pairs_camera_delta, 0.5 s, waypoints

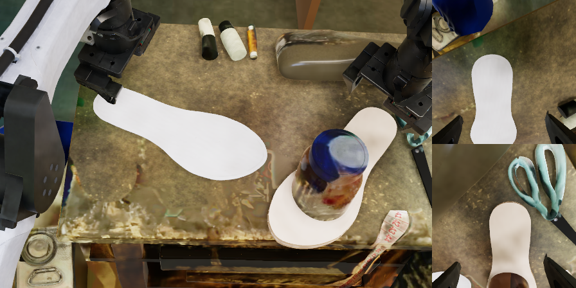R 244 -56 792, -4 35 94, 76 62 -20, 91. L -136 -107 797, -2 40 92, 39 -84 38, 91. Camera 723, 6 -51 -86

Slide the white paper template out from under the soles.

R: position x=+0 y=+3 z=+1 rotation rx=-0.5 ry=+0.2 rz=-0.2 grip=+1 | L: position x=+2 y=+2 z=+1 rotation rx=-0.4 ry=+0.3 rz=+0.3 grip=+1
